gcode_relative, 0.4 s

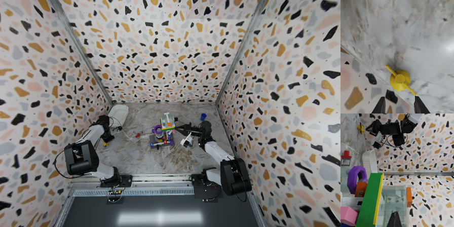R 258 -103 262, 21 98 0, 2 0 100, 0. L 277 428 88, 13 32 -94, -69 -66 -32, 35. Camera -138 -48 898, 64 -2 -77, -1 -100 1

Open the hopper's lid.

T2 G91 G1 X-0.3 Y0.0 Z0.1 A0.0 B-0.1 C0.0 S33.9
